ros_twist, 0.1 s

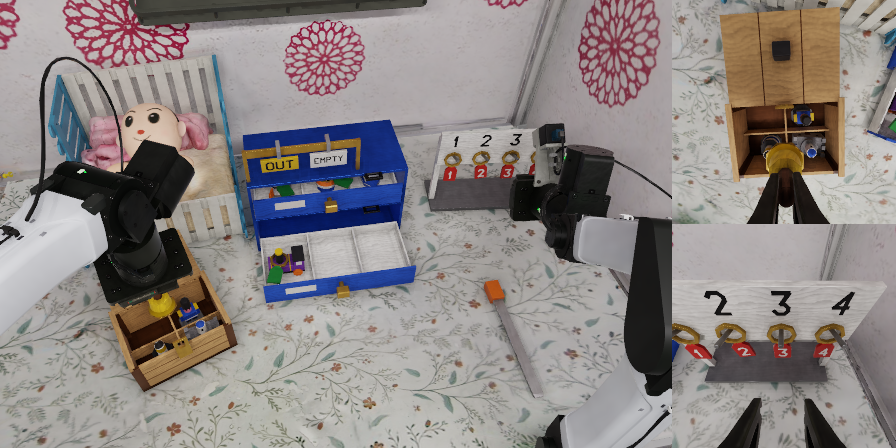R 437 -422 130, 88 -12 -47, -13 -99 1, 33. L 316 173 158, 29 11 -95, 31 -95 -2, 12. Camera -119 2 745, 65 -12 -76, -18 -98 0

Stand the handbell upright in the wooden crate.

right_twist: {linear: {x: 0.000, y: 0.000, z: 0.000}, angular: {x: 0.00, y: 0.00, z: 0.00}}
right_gripper: {position: 0.034}
left_twist: {linear: {x: 0.029, y: 0.078, z: -0.034}, angular: {x: 0.00, y: 0.00, z: 0.13}}
left_gripper: {position: 0.000}
